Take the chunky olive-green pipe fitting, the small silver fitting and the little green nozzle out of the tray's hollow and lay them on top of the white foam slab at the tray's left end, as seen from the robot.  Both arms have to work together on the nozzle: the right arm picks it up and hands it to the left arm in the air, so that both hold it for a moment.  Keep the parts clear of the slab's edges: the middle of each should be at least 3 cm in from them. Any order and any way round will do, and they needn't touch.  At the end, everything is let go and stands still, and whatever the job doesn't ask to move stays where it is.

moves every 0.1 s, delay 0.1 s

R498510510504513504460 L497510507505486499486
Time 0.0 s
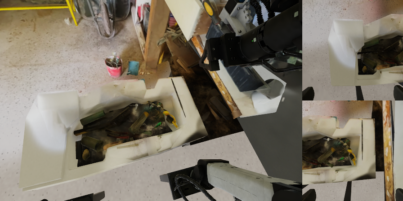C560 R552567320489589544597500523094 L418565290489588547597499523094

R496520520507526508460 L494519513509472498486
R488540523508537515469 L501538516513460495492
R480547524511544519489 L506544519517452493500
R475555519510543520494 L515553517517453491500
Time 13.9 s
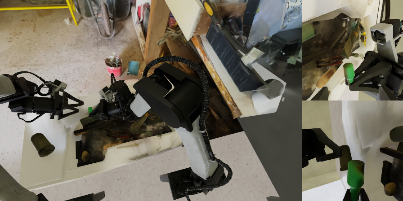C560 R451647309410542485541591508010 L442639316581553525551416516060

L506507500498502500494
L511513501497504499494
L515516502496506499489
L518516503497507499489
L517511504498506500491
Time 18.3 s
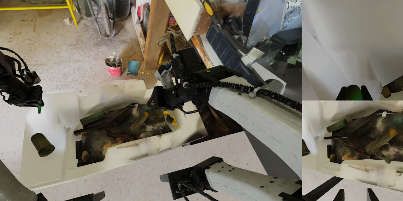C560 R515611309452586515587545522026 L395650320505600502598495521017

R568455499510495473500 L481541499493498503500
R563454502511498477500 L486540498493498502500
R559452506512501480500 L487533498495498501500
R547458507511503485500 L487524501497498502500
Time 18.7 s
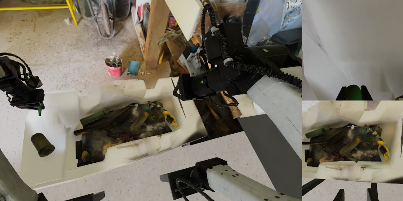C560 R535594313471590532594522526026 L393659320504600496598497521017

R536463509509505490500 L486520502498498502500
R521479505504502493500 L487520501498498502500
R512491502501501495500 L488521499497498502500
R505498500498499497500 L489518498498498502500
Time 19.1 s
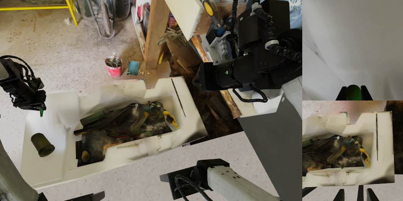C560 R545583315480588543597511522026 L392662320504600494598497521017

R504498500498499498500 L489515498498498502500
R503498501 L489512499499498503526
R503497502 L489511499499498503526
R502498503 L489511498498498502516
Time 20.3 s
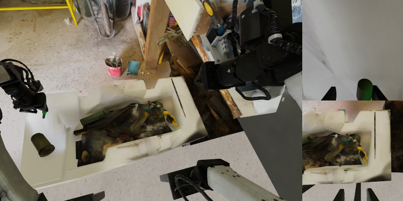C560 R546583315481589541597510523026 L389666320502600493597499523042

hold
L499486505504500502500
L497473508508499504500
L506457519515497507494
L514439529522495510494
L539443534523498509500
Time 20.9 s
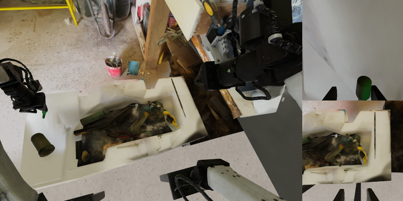C560 R546583315481589541597510523027 L390664320500600497597501526039

L564458535521502507500
L582479527516505504500
L587491520513505502500
L581491518513504503500
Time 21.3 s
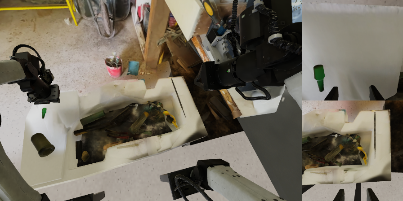C560 R546583315481589541597510523027 L410655327494599511598503522037

L575485520515503504500
L574481523516503504500
L575481522516503504500
L575484520515504503500
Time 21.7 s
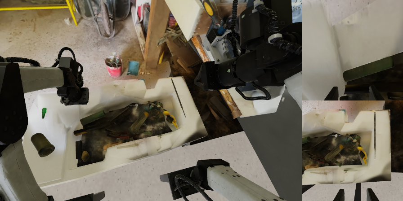C560 R546583315481589541597510523027 L438656330493598518599505513037

L575485517514504503500
L574487516514505503500
L573489516513505504500
L575492519513506503500
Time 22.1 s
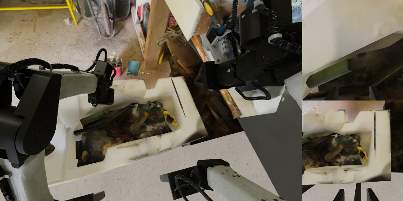C560 R546583315481589541597510523027 L464655333492596528600507504037

L577495522513506503500
L575507519510507502500
L572516516507508502500
L548533511503506503500
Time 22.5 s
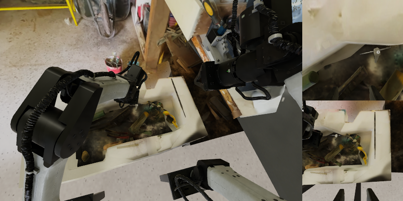C560 R546583315481589541597510523027 L490656339494592538599509494037

L526546506498503504500
L507546503497501504500
L499539504497499504500
L499519505
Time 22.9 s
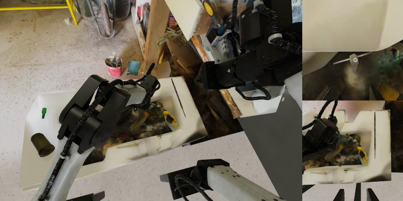C560 R546583315481589541597510523027 L501672339492594534598513487037

L501503508
L500495506
L499494505
L499495504
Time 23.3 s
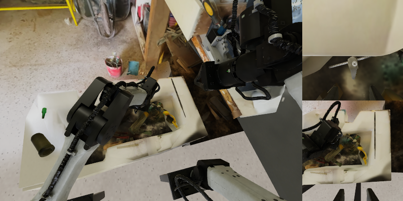C560 R546583315481589541597510523027 L501676340491594534598513488037

L499495503
L500496503
L500496502
L501497502
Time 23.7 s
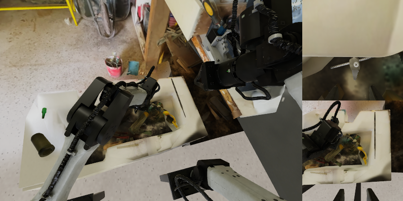C560 R546583315481589541597510523027 L500676340490593534598514488037

L501497502
L501497501
L501497501
L501497501
L501497501
L501497501
L501497501
L501498501
L501498501
L501498501
L501498501
L501498501
L501498501
L501498501
L501498501
L501498501
L500507504
L499516506500499500500
L498524506499499500500
L496534501497499502500
L492543493494499503500
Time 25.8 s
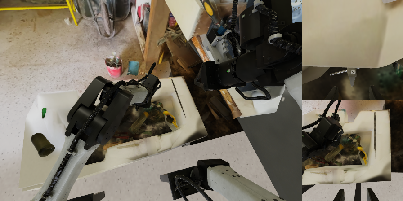C560 R546583315481589541597510523027 L503673345492592538599513489037

L490545489493500504500
L490539489494500503500
L492533491495500503500
L492528492496500502494
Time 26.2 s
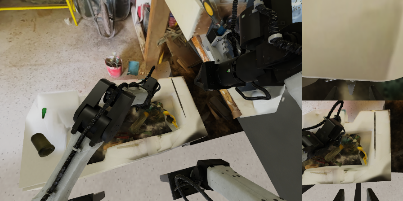C560 R546583315481589541597510523027 L502679344491593536598514489037

L493526492496500502494
L492526490496500502489
L492525491496500502489
L492526491496500502489
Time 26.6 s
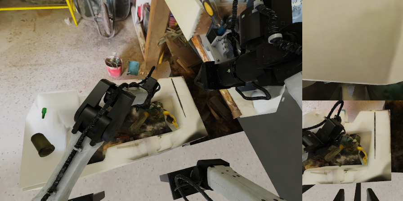C560 R546583315481589541597510523027 L502680345491593536598514489025

L492525491496500502489
L493522491496500502490
L496513494497500501492
L499505498499500500494
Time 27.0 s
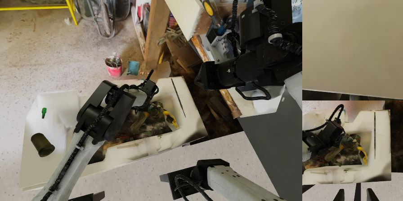C560 R546583315481589541597510523027 L500685343489594533598515489009

L499504498499500501495
L500503498
L500503497
L499503496
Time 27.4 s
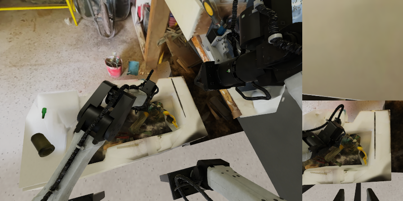C560 R546583315481589541597510523027 L500685343489594534598515489000

L499503496
L499503496
L499503496
L499503496
L499503497
L499502497
L500502497
L500502497
L499502498
L499502498
L498502498
L499502498
L499502498
L499502498
L499502498
L499502498
L499496498
L499491498500501499500
L499484497500502499536
L499477496500503499536
L501459499502504498520
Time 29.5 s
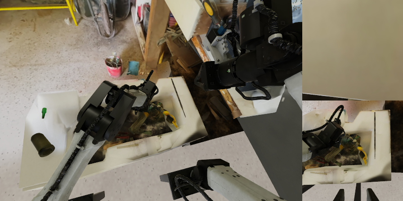C560 R546583315481589541597510523027 L499686342488594533598516490025

L505441503504504496500
L508445508505504495500
L513452517507504494500
L515460520507504494500
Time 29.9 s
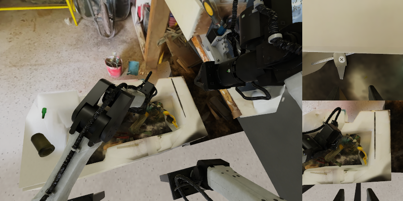C560 R546583315481589541597510523027 L497682338486594531598518489035

L513466517506503495500
L513466517506503495500
L513466517506503494500
L513466518506503494500
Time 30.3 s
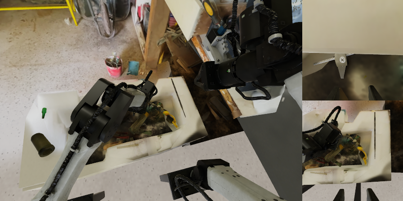C560 R546583315481589541597510523027 L497682338486594531598518488035

L513466518506503494500
L513466518507503494500
L512468517506502495500
L509475514505501496500
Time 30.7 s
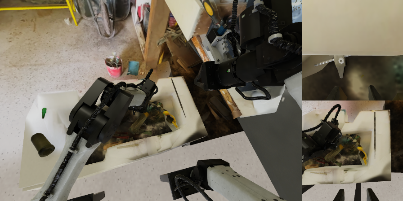C560 R546583315481589541597510523027 L499678340489594532598516486035

L505487508503500498500
L500498502
L498504499
L498504498
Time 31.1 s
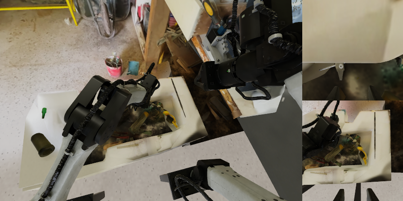C560 R546583315481589541597510523027 L501673343492593536598514486035

L498504498
L498504498
L498504498
L498504498
L498503499
L498503499
L498503499
L499503499
L499503499
L499503499
L500503499
L499503499
L500502491494503494495
L500501484489506488495
L491496478485506484500
L484488476484505482500
L482481488490502485500
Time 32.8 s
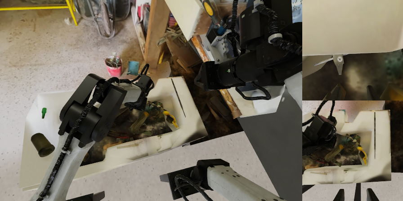C560 R546583315481589541597510523027 L497676338500597525599504484031

L484479500495500488500
L495490504498501493500
L503501502498502496500
L508501500499503497500
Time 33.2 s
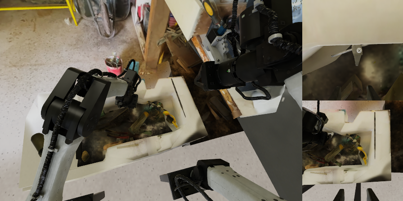C560 R546583315481589541597510523027 L489674338508598519599494488031

L508501501499503497500
L508503498499503498500
L508504497499503498500
L507504496499503498500
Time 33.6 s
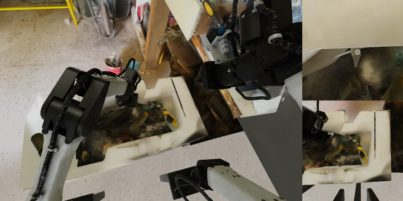C560 R546583315481589541597510523027 L490673339509598520599493488031

L507504497499503498500
L505504497499503499500
L503504498
L502503499
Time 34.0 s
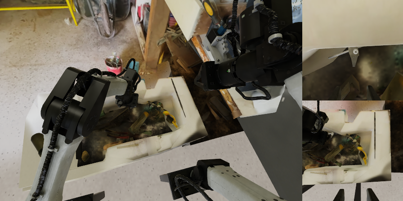C560 R546583315481589541597510523027 L490673339511598519599492486031

L502501500
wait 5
L501503501
L501506502
L500507502
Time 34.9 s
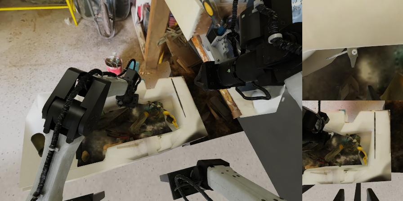C560 R546583315481589541597510523027 L491674339511598519599491485031

L500509501
L500508502
L501507503
L501507503500499500500
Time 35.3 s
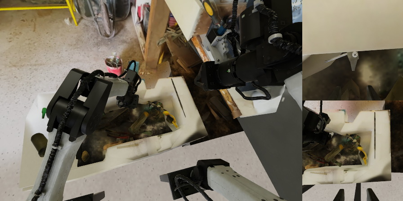C560 R546583315481589541597510523027 L491677339511598518599492485031

L501508503
L501507503
L500508503
L501508503500499500500
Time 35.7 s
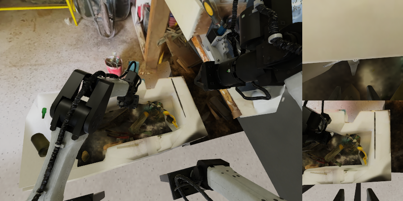C560 R546583315481589541597510523027 L491679340511598517599492485031

L501507504
L501508503
L501508503
L501507503
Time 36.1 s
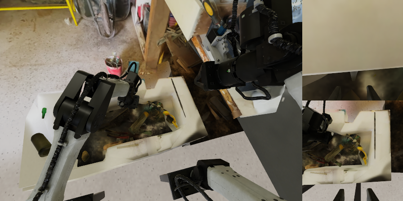C560 R546583315481589541597510523027 L492681340511598517599492485031

L501508504
L501508504
L501506504
L500506503
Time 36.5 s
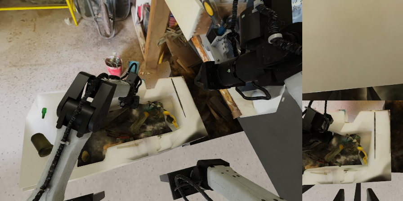C560 R546583315481589541597510523027 L492684341511598517599492485031

L500505503
L500505503
L500506503
L500506504
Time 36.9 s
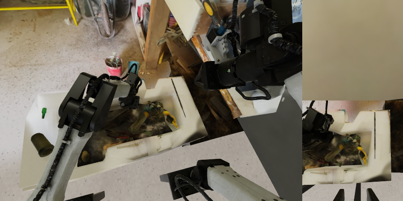C560 R546583315481589541597510523027 L492685342511598517599492485031

L500506504
L500506504500499500500
L499506503
L499506502
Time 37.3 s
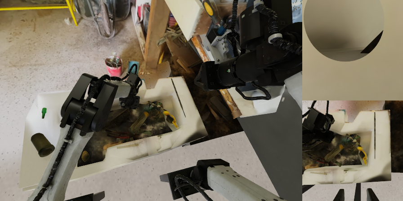C560 R546583315481589541597510523027 L493687343511598517599492485031

L498506499
L498506499
L498506500
L498506500
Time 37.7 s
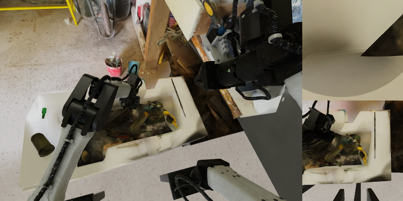C560 R546583315481589541597510523027 L493688343511598517599492485031

L498506499
L498506498
L497506498
L498506498
L498506498
L498506498
L498506498
L500500500500500500500
hold
L500499500
L499498499
L499497499
L499496499
L499496499
L499495499
L498494498
L498493498
L498492498
L498491498
L498490498
L497489498
L497490498500500500516
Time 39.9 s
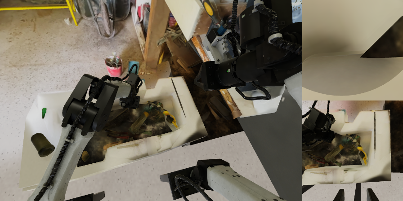C560 R546583315481589541597510523027 L493688343511598517599492485031

L497490497500500500516
L496491497500500501509
L495491497
L494491497
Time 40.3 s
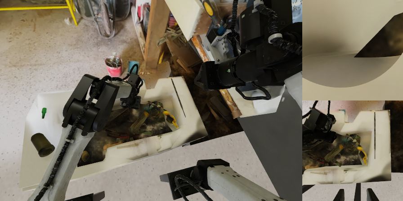C560 R546583315481589541597510523027 L494687343513598517598490484046

L494491497
L494491497
L494491497
L494491497
L494491497
L494491497500500502494
L494491497500500502494
L495491497500500502489
L496491499500500501489
L497491500500500501489
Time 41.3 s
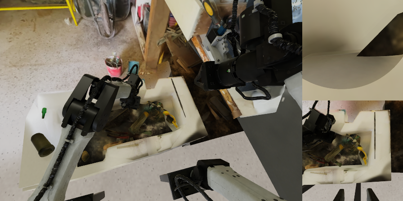C560 R546583315481589541597510523027 L493687343511598518598491485035

L499491501500500500489
L500491502500500500489
L500491504501500500489
L501491505502500499489
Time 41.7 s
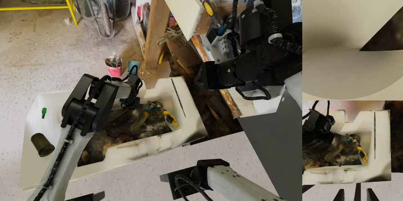C560 R546583315481589541597510523027 L493687341510598516598492485018

L501492506502500499491
L501493506502500499494
L501496506502500499495
L501498504501500499495
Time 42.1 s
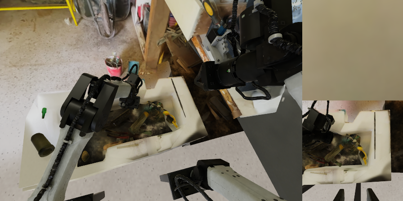C560 R546583315481589541597510523027 L493686342511598516598492484009

L501498504501500499495
L501498504501500499504
L502498504
L502498503
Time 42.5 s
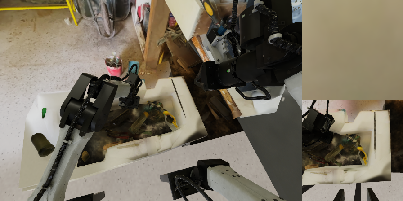C560 R546583315481589541597510523027 L492686342511598516598492485009

L502498503
L502498503
L502498503
L502498503
L502499502
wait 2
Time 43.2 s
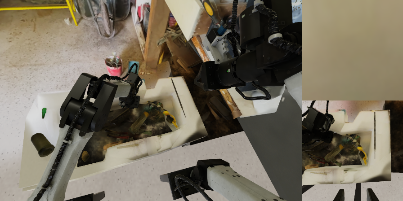C560 R546583315481589541597510523027 L493685343511598517598491484009

hold
L500496498500500500506
L500491497
L500486496
L499485493500500500500
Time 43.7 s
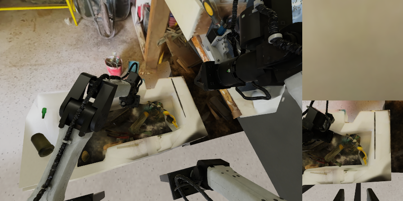C560 R546583315481589541597510523027 L493684343512598518598491484009

L497484490501500501500
L497482489
L498478490502500500500
L498476491
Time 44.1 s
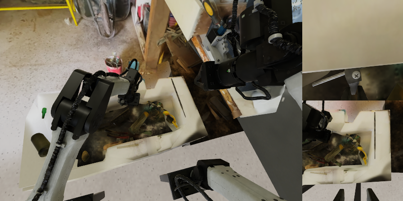C560 R546583315481589541597510523027 L493676342513597519598490484009

L498477490502500500500
L499478491502500500500
L498490490
L499500491
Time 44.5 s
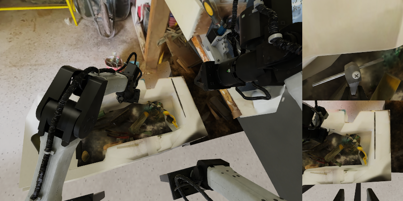C560 R546583315481589541597510523027 L493665342514596524598490483009

L498509490
L498512489497500502500
L498512489497500502500
L498512489497500502500
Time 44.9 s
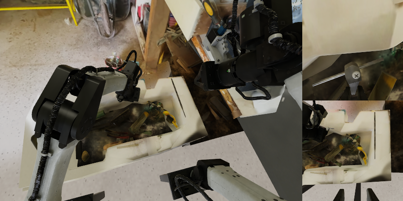C560 R546583315481589541597510523027 L493664342515596524598489483009

L498510491
L499507495
L499505498
L499504499
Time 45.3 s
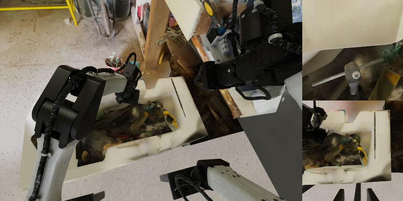C560 R546583315481589541597510523027 L492665340514596522598490484009

L499504499
L499503499
L500502500
L500502501
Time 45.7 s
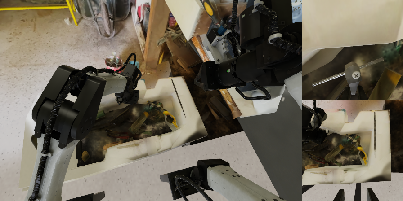C560 R546583315481589541597510523027 L492666340514597522598490484009

L500502501
L500502500
L500502500
L500502500
L500502500
L500502500
L499502500
L500502500
L500502500
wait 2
L501488501503501499500
L502473502506503498500
L493453502510507497500
L484430505515511496500
L461431508516511496500
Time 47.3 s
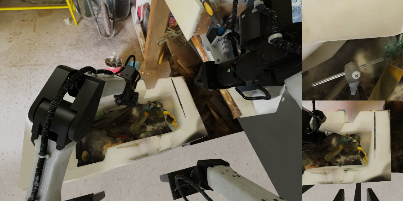C560 R546583315481589541597510523027 L491664337513597522598491482009

L439446508514509497500
L421472500507507499500
L417489491502507500500
L423492487502508500500
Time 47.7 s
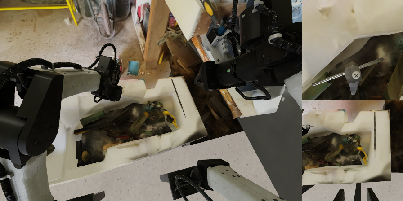C560 R546583315481589541597510523027 L469653337513595530597493479009

L429486488503509499500
L431481491505509498500
L430480493505509498500
L429482489504508498500
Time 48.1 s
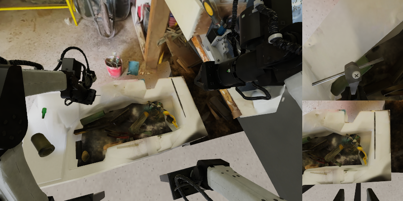C560 R546583315481589541597510523027 L442655333511596527598495479009

L429485486502507498500
L431485491503504498500
L432486498504501498500
L449497501503500497500
